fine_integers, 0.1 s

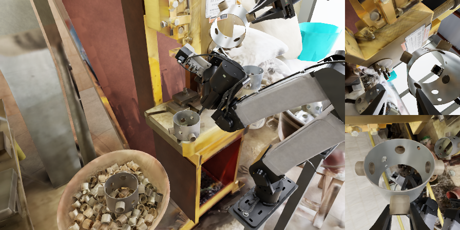R 249 5 422, 48 74 -47, -33 -34 -88, 25. L 295 111 325, 65 -71 27, -53 -19 82, 43. Camera -134 585 568, 66 -47 -59, -61 -79 -5
24901,520,42178,-19552,6799,-2993,2521,29498,11054,32489,13781,1395,10931,4286

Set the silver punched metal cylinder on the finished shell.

24909,524,42190,-19543,6790,-3002,0,29156,10914,33280,13381,1360,11015,4420
